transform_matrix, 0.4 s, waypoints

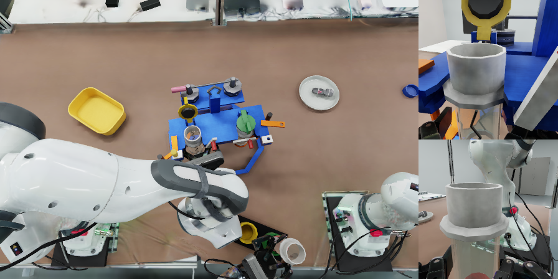R -103 -197 174, 49 -86 -17, -87 -49 0, 54. L 235 98 210, 90 31 -31, 33 -94 0, 70. Camera -14 30 934, 33 2 -94, 0 -100 -2
right matrix: 0.083 -0.870 0.485 -0.103 -0.153 -0.492 -0.857 -0.197 0.985 -0.003 -0.174 0.174; gripper: 0.054
left matrix: 0.289 0.330 0.899 0.235 0.103 -0.944 0.313 0.098 0.952 0.002 -0.307 0.210; gripper: 0.070

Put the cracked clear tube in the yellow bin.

right gripper: 0.014
left matrix: 0.290 0.332 0.897 0.234 0.104 -0.943 0.315 0.098 0.951 0.001 -0.308 0.210; gripper: 0.014
